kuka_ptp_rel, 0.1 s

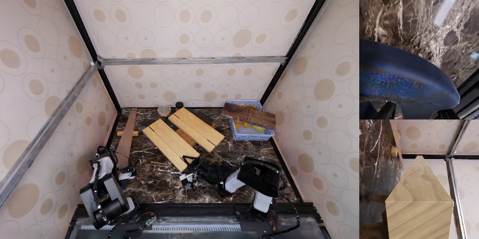R joints 59 106 24 83 8 -91, 236 47 139, 63 78 1, -1 0 100, 19. L joints 31 77 40 -58 -12 98, 128 425 45, -18 12 -98, -90 -41 12, 47. Camera -121 74 891, 65 0 -76, -1 -100 -1

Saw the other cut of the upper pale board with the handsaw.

R: GRIP(0.0)
L: PTP_REL {A1 0.22, A2 0.28, A3 -0.49, A4 0.64, A5 0.01, A6 0.31}
L: GRIP(46.3)
